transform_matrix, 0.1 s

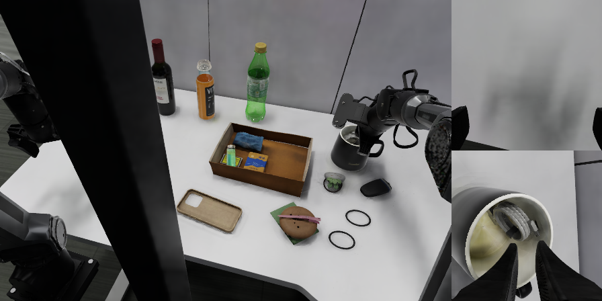R 502 -239 113, 58 8 -81, 81 -15 56, 13. L 211 422 131, 15 8 -99, 23 -97 -4, 99. Camera -183 -91 653, 68 20 -70, 29 -96 0
right matrix: 0.075 0.813 0.578 0.502 0.985 -0.150 0.082 -0.239 0.153 0.563 -0.812 0.113; gripper: 0.013
left matrix: 0.963 0.228 0.145 0.211 0.219 -0.973 0.077 0.422 0.159 -0.042 -0.986 0.131; gripper: 0.099

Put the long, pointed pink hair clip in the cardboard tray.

right matrix: 0.060 0.860 0.507 0.460 0.988 -0.123 0.090 -0.230 0.140 0.496 -0.857 0.126; gripper: 0.032
